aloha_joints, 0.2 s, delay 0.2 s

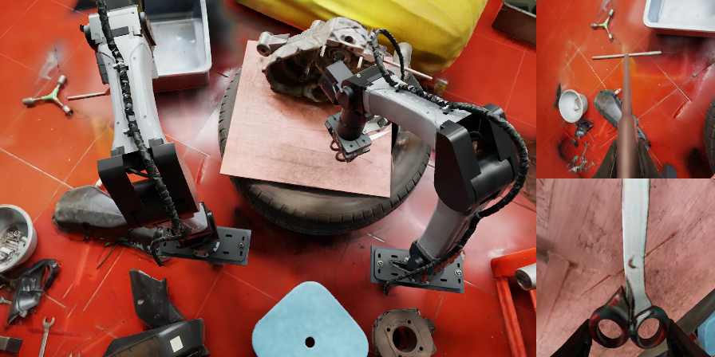R joints 36 107 76 -61 1 96, 265 -55 274, -2 -3 -100, -86 -51 3, 66. L joints 23 83 83 -66 -23 2, 276 437 455, 20 51 -84, 48 -80 -37, 18. Camera -142 80 1066, 36 4 -93, 12 -99 0
[0.395, 1.448, 1.456, -1.151, -0.398, 0.029, 0.19, 0.637, 1.868, 1.321, -1.062, 0.016, 1.674, 0.71]

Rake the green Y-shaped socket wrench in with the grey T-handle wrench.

[0.481, 1.559, 1.471, -0.942, -0.359, 0.026, 0.03, 0.675, 1.912, 1.298, -0.971, -0.008, 1.715, 0.60]
